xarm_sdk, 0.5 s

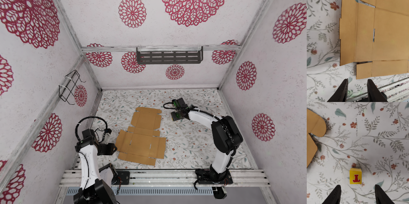R 402 -116 70, 46 15 -87, 33 -95 1, 52. L 147 308 93, 29 -32 -90, -15 -95 29, 32. Camera -126 41 891, 63 1 -78, -1 -100 -2
right.set_servo_cartesian([401.6, -115.9, 70.3, 179.1, -29.1, 19.4])
right.set_gripper_position(480)
left.set_servo_cartesian([147.1, 307.8, 92.7, 162.3, -18.5, -3.0])
left.set_gripper_position(299)

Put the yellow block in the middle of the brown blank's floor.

right.set_servo_cartesian([402.4, -111.7, 69.7, 179.4, -28.5, 19.7])
right.set_gripper_position(475)
left.set_servo_cartesian([136.9, 300.9, 100.1, 159.6, -17.1, -3.8])
left.set_gripper_position(297)
